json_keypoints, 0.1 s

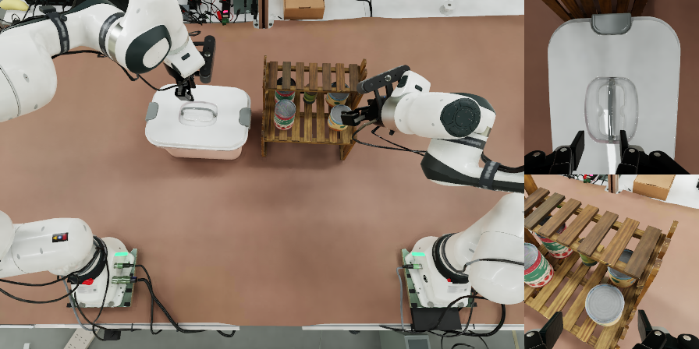R 387 -250 291, 54 26 -80, 43 -90 0, 82. L 458 225 275, 1 0 -100, -100 7 -1, 42. Camera -78 6 1063, 33 1 -94, 0 -100 -1
{"right": {"points": [322.3, -280.6, 387.1, 365.1, -203.6, 290.9, 409.0, -295.9, 290.8]}, "left": {"points": [457.3, 224.9, 394.6, 427.2, 227.2, 274.4, 489.2, 222.6, 274.9]}}

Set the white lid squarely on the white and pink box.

{"right": {"points": [311.9, -284.0, 382.9, 350.6, -208.0, 284.3, 396.1, -299.4, 284.5]}, "left": {"points": [455.4, 224.6, 398.8, 425.0, 227.1, 278.7, 486.8, 222.7, 278.9]}}
